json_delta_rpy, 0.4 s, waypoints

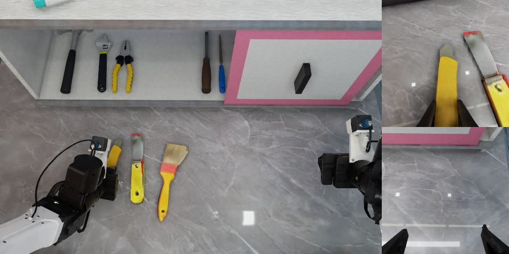R 262 -345 121, 57 0 -82, 0 -100 0, 92. L 274 208 19, 65 -14 -74, -21 -98 0, 28. Camera -1 -9 879, 42 1 -91, 0 -100 -1

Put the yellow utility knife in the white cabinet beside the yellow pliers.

{"right": {"position": {"x": -0.1, "y": 0.1, "z": 0.3}}, "left": {"position": {"x": 11.0, "y": -5.5, "z": 58.6}, "rotation": {"roll": 0.0, "pitch": 0.5, "yaw": -0.5}, "grip": 0.08}}
